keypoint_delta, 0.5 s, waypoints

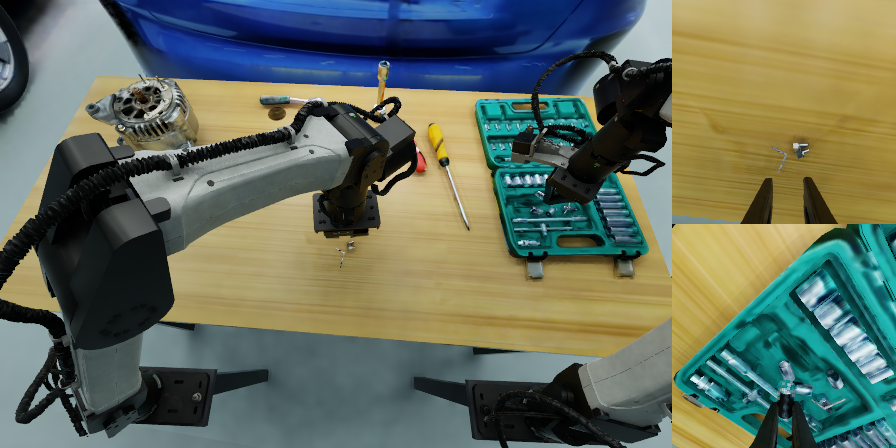R 392 509 282, 0 100 -2, 65 2 76, 10. L 7 516 216, -2 100 -2, 100 2 8, 21. Camera 575, -1 91 41, 100 2 0

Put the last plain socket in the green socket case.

R494516500501501509499500499 L505514501507500510499501501
